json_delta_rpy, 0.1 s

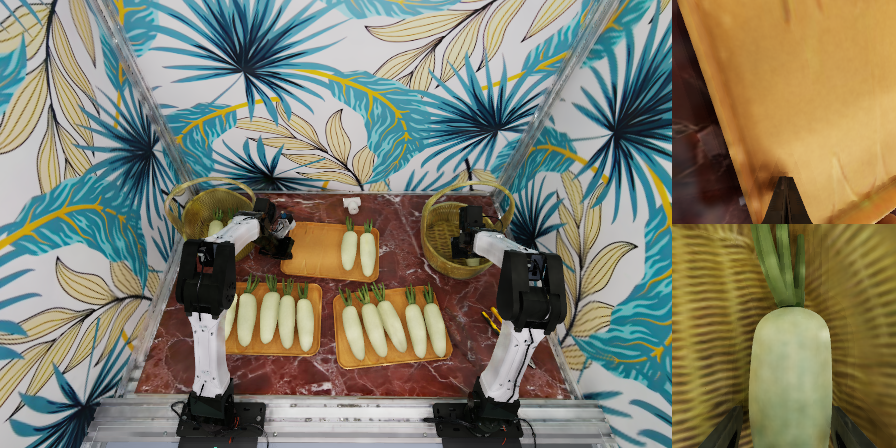R 466 -401 34, 40 -40 -83, -17 -92 36, 61. L 450 184 17, 15 -40 -90, -33 -88 34, 0. Camera -100 37 889, 62 0 -79, 0 -100 1

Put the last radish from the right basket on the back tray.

{"right": {"grip": 0.63}}
